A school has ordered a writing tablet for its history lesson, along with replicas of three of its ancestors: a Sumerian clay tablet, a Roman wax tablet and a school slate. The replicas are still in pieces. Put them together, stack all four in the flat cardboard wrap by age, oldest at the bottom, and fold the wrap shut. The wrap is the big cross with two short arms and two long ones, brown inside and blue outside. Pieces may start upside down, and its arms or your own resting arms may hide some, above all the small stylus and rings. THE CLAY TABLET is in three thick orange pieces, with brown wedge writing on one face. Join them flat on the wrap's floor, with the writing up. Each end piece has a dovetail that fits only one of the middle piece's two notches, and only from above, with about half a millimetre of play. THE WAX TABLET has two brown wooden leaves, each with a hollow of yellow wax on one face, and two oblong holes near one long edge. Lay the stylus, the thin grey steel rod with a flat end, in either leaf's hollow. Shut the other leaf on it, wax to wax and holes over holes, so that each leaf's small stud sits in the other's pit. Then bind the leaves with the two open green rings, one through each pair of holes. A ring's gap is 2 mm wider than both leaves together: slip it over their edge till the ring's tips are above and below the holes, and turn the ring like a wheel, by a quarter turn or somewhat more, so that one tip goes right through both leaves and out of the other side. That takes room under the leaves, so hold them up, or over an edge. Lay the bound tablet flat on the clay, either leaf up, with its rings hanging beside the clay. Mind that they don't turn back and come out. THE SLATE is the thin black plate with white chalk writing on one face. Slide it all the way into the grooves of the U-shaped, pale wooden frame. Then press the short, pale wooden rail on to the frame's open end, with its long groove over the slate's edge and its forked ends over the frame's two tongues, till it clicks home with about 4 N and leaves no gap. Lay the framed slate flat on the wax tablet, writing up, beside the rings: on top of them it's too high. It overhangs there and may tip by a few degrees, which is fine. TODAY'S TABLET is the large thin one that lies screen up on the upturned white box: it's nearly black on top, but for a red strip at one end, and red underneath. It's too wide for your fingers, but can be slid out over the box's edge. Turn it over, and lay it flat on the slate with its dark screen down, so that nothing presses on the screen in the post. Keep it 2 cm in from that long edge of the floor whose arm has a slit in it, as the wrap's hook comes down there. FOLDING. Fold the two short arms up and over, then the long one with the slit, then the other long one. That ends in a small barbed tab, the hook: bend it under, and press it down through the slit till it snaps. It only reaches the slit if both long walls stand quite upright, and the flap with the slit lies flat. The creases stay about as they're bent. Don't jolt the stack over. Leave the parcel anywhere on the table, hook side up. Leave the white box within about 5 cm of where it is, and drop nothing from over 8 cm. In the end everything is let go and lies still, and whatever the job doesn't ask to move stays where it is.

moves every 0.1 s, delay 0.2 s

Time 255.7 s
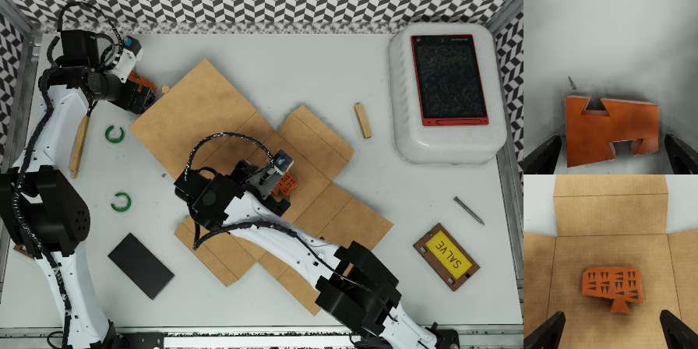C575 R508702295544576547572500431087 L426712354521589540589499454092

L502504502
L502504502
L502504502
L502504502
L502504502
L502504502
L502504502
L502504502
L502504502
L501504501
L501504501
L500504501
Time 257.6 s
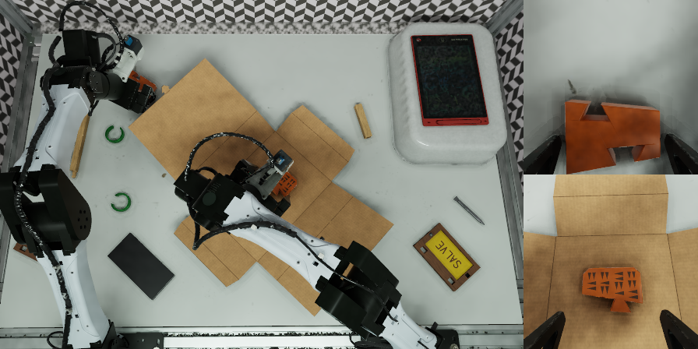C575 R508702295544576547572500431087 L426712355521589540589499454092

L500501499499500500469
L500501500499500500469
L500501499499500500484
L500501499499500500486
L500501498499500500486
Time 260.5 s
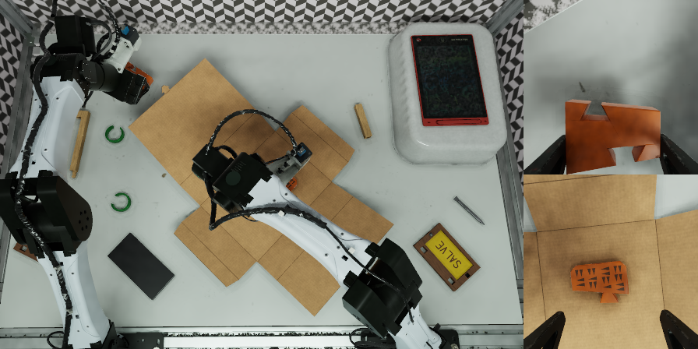C575 R511699292531591525566498425087 L427700355518589541588504453076

R509474488489502517500 L501431497520507511490
R506475487489502516500 L501439496519506511490
R504475486489501517500 L501438496520505511490
R504476486489501517500 L502437494521505511490
R503474486490501518500 L503435492522505510490
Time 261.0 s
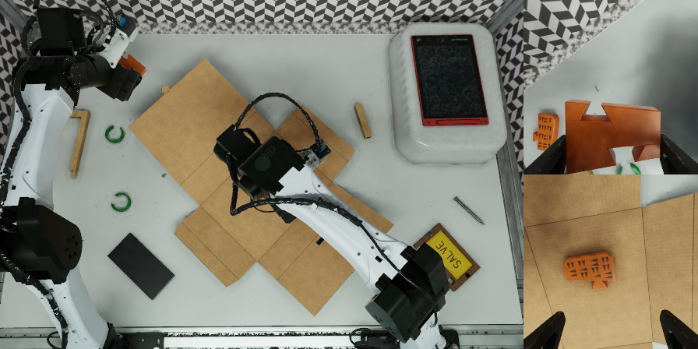C575 R514692289516598511562499422087 L428681352512583554583521448076

R503471486491501519500 L504433490523505509490
R502471485492500519500 L504432489524504509490
R502470485492500519500 L505433487523504508490
R501466483491500522500 L509428480526504507490
R501461481491500525500 L512424473528504506490
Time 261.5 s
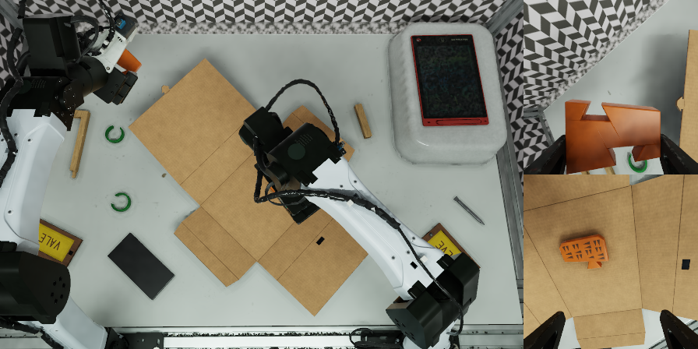C575 R514684286497600500559502419087 L431665346508573567577538449076

R501455479491500528500 L516422465530504504490
R500451478492500529500 L519419463532504502490
R498449478493499530500 L521424461532505498490
R497449477494498531500 L523431458530506495490
R497453478495498529500 L523442461527506492490
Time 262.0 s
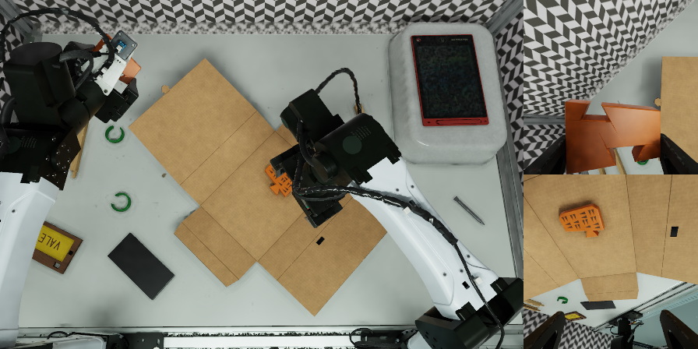C575 R516669281469594490555509417087 L439645331511554584572554456076

R498455479497498527500 L523449464524507489490
R497458481498497525500 L523455468521507488490
R498456482500497525504 L524459468519509486490
R499454482500498525500 L526462465518510484490
R500458483501498523500 L523465468517510485490
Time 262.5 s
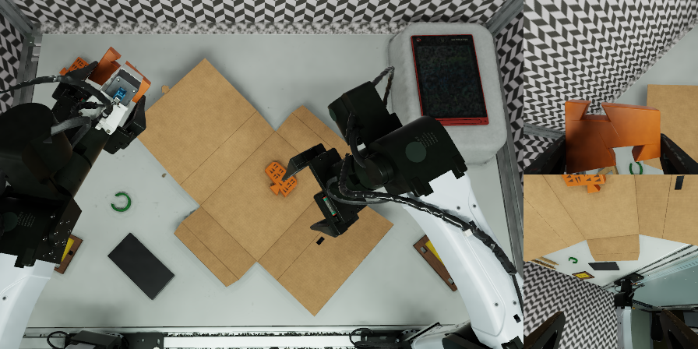C575 R516655275444581485550519415088 L449633317522534591573556461076

R501454481502498524500 L525466467516511484490
R502451480503498526500 L527466466515513483490
R501457483503498523500 L523471471513512485490
R502454481504498524500 L523472470512513484490
R502452480504497526500 L525472469511514483490
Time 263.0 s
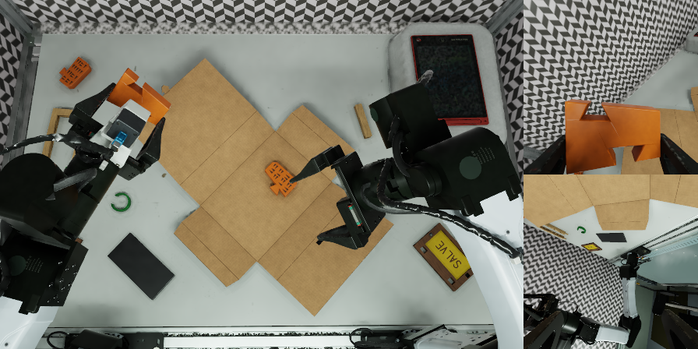C575 R518641271426566485543529415090 L459629306539519590576548457076

R503457482504497523500 L523476471510513485490
R503454480506497525500 L524475469510514485490
R503451477507497526500 L523476468509515484490
R503456480507498524500 L520478471508514486490
R494466483507498519500 L523478468508516485490
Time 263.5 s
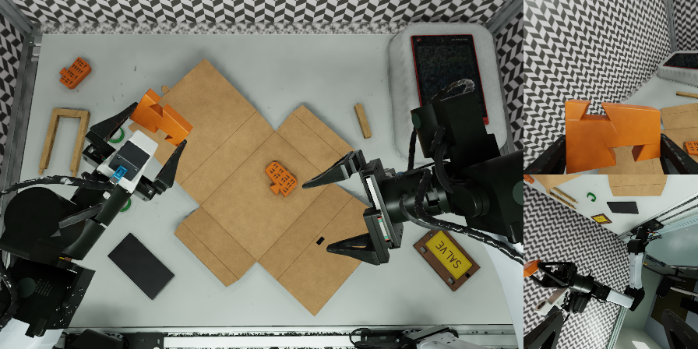C575 R520628265414548485536538415090 L468626297554509584576538447076

R485477487507497515500 L526479465508519485490
R486485493506498511500 L531482459507522484490
R490486497506498509500 L531481458507523484490
R496485500506499508500 L531480457507524484490
R498487498506498507500 L531481457507525485490
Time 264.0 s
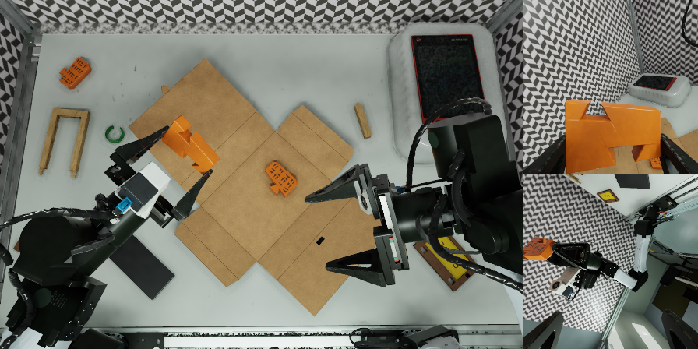C575 R518623261409538486531543415090 L480626287572499569567527431076

R498487497505498507500 L531483457509526486490
R498488496505498507500 L531485457510526487490
R498488496505498507500 L531491460513525489490
R498488496506498507500 L528492462515522491490
R499488496506498507500 L518489469515516492490
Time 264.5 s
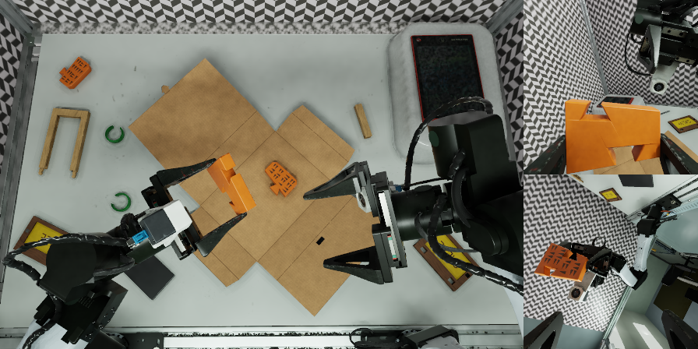C575 R518623261408538486530543415090 L495626274589487543545521413076

R499488495506497506500 L513488473517512492490
R499488495506497506500 L509488476518509492490
R499488495506497506500 L509492479518508493490
R499488495506498506500 L507494482517506494490
R499488495506498506500 L504492484517504494490
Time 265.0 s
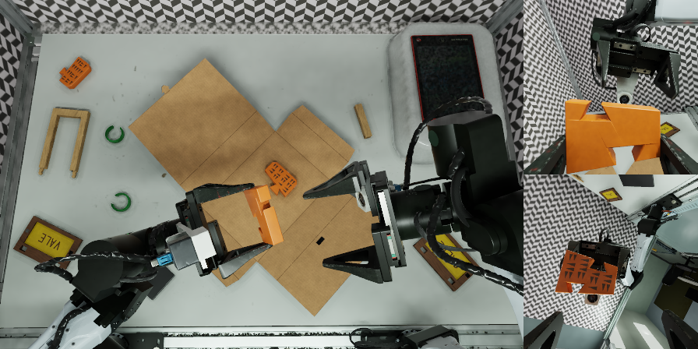C575 R518623261408537486530543415090 L504628267595479525530529409076

R499488495506498506500 L502492485517502494490
R499488495506497506500 L500493486516501494490
R499488495506497506500 L500495487515501494490
R499489496505498506500 L500496488515500495490
R499490496505498505500 L500496489514500495490
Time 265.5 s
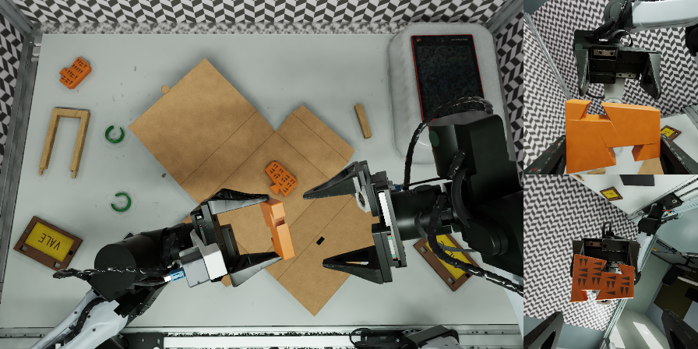C575 R517622261408537486530543415090 L507629263595473516527540412076

R499491497505498505500 L498495491512500496490
R500492497504498505500 L496494492509499496490
R500492497504498504500 L495494493507499497490
R500492497504498504500 L495495494505499497490
R500492497505498504500 L494496495504499498490
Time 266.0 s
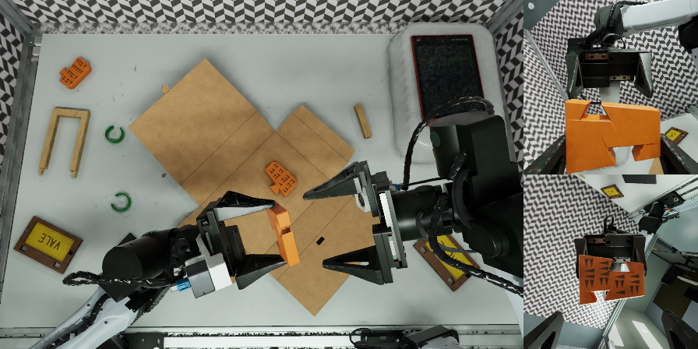C575 R517622261408536486530544415090 L509629262594469513527547416076

R500492497504499504500 L495496495504499498490
R500492497504499504500 L495497496504499498490
R500492497504499504500 L495497495504499498490
R500493497504499504500 L495497495503499498490
R500493497504498504500 L495497496503499498490
R500494498503499504500 L495497496503499498490
R499495499503499503500 L495497496503499498490
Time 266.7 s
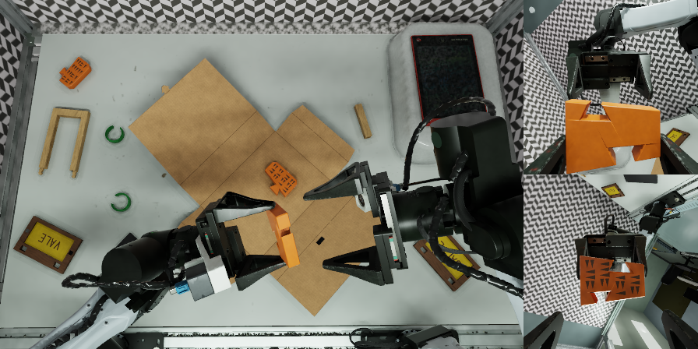C575 R517621261407535486530546416090 L509628262594469513527547416076

R500495499503499503500 L495497496503499498490
R500495499503499503500 L495497496503499498490
R500496498502499502500 L495497496503499498490
R500496498502499502500 L496495497503499498490
R500495499502499502500 L497494497
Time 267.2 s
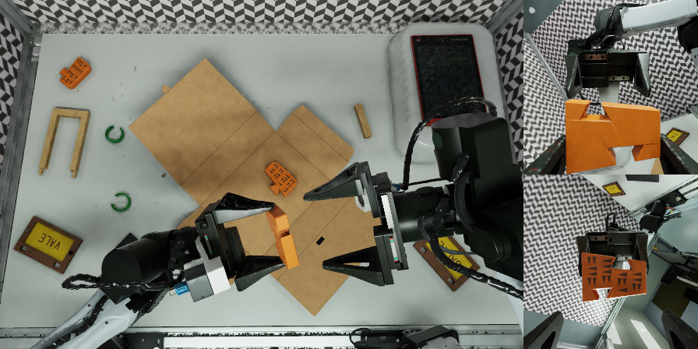C575 R517621261407534486530546416090 L508629261594469513527548417076

R500496499502499502500 L497494498
R500495498502499502500 L497495498
R500495498502499502500 L497495498
R500496499502499502500 L497495498
R500496498502499502500 L497496498
R500496498502499502500 L497496499
R500496499502499502500 L498496499
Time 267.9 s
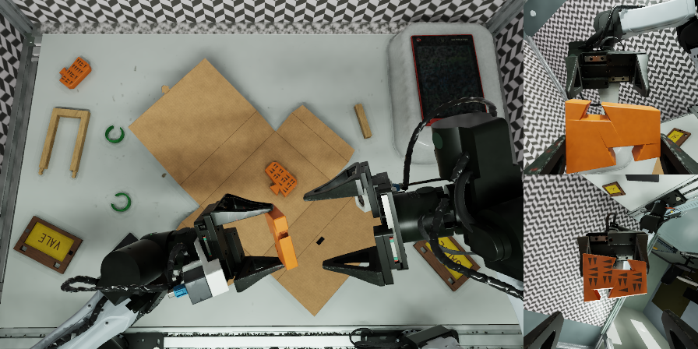C575 R517621261407534486530546416090 L508629261594468512528549417076

R500496499502499502500 L499497500
R500495499502499502500 L499497500
R500495498502499502500 L499497500
R500495498502499502500 L499498500
R500496499502499502500 L499497500
R500495499502499502500 L499498500
R500495498502499502500 L499498500
R500495498502499502500 L499498500
R500496499502499502500 L499498500
R500496499502499502500 L499498500
R500495498502499502500 L499498500
R500496498502499502500 L499498500
R500496499502499502500
R500496499502499502500
R500495498502499502500
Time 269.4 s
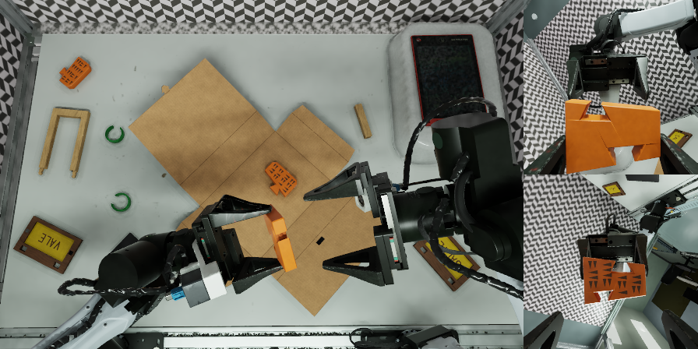C575 R517621261407534486530546416090 L508628260594467512528550418076

R500495498502499502500
R500495498502499502500
R500496499502499502500
R500495499502499502500
R500496499502499502500
R500496499502499502500
R500496499502499502500
R500496499502499502500
R500496499502499502500
R500496499502499502500
R500497499
R500498499
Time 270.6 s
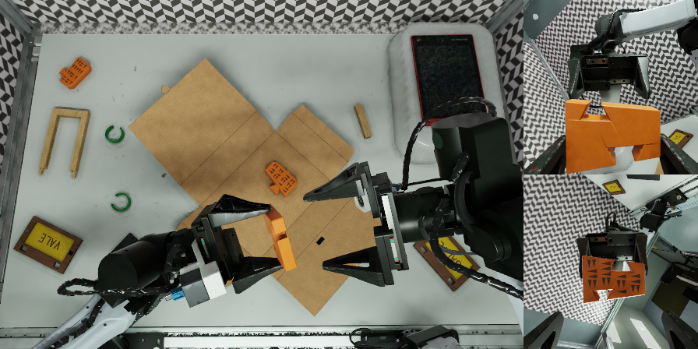C575 R517620260407533486530547417090 L507628261593467513529549418076

hold
hold
R492503498
R486506497502501501500
R482508496
R483507501
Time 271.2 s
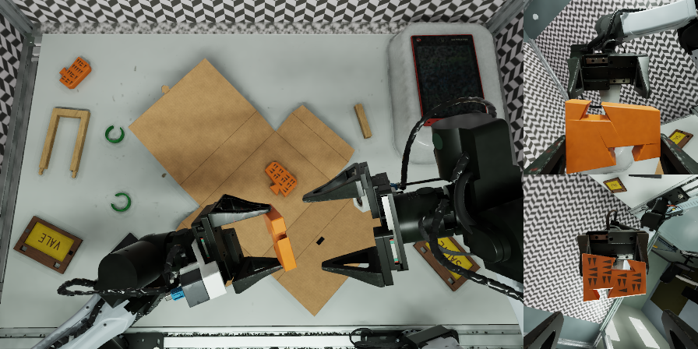C575 R516621259407532484530548418090 L507628261593467513529549418076

R485505507502503499500
R486506509501504499500
R490506508501504499500
R491506507501503499500
R491505506501503499500
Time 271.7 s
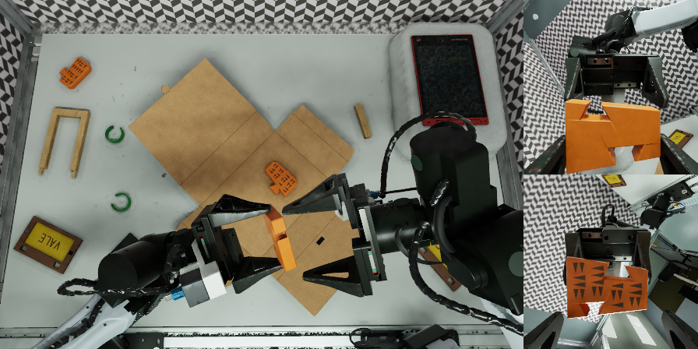C575 R510622257406531484530549418090 L507628261593467513529549418076

R490505505501503498500
R490506504501503498500
R494505505501503498500
R496504505501503499500
R498504505501503499500
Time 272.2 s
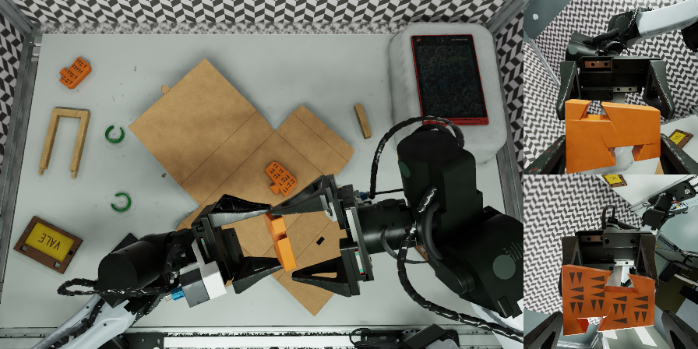C575 R507623257406531484530549418090 L507628261593467513529549418076

R498504505501503499500
R499504504501503498500
R499503504501502498500
R499504504
R499503504
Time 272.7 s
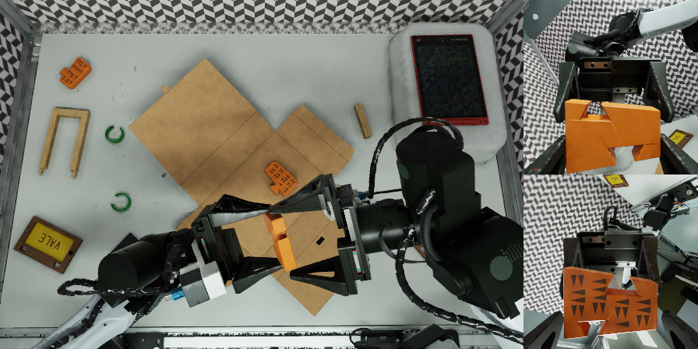C575 R507623257406531485529550418090 L507628261593467513529549418076

R499503504
R499503503
R499503503
R499503503
R499503504
R499503504
R499503503
R499503504
R499503504
R499503504
R499503504
R499503503
R499503503
R499502502
R499502502
R499502502
R499502502500501500471
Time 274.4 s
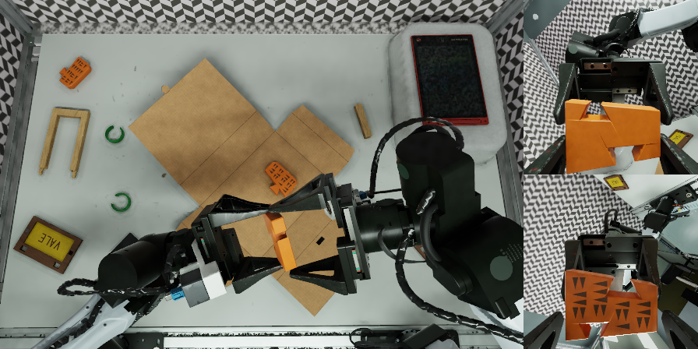C575 R507624258406532486529550418090 L507628261593467513529549418076

R499502502500501500471
R498502502500501499484
R499502501500501499486
R499502501500501499486
R499502501500501499486
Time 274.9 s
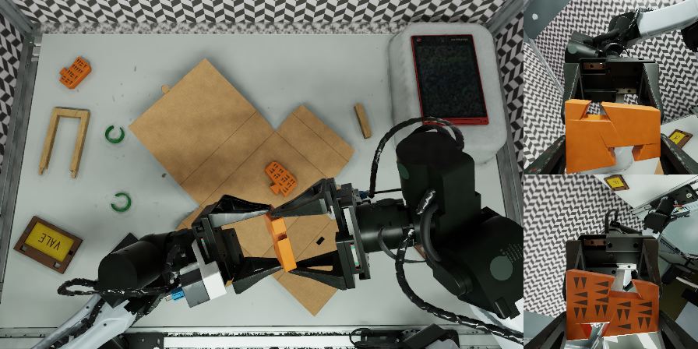C575 R507624258406532486529550418076 L507628260594467512528550418076

R499502501
R499502501
R499502501
R499502501
R499501501
R499501501
R499501501
R499502501
R499501501
R499501501
R499501501
R499501501
R499501501
R499501501 L500500501500500500517
R499501501 L500500501500500500517
L500500501500500500513
R501499502
